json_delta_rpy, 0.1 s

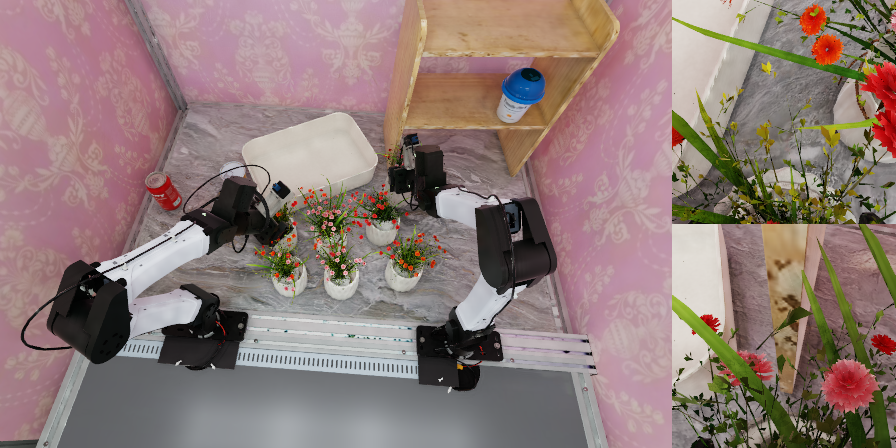R 437 -163 106, 77 25 -59, 31 -95 0, 67. L 251 148 104, 49 -49 -72, -70 -72 1, 67. Camera -193 -15 902, 49 2 -87, 7 -100 1

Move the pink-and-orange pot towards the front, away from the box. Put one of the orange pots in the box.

{"right": {"position": {"x": -0.9, "y": -0.4, "z": -1.9}, "rotation": {"roll": -0.2, "pitch": 0.2, "yaw": -0.4}}, "left": {"grip": 0.72}}
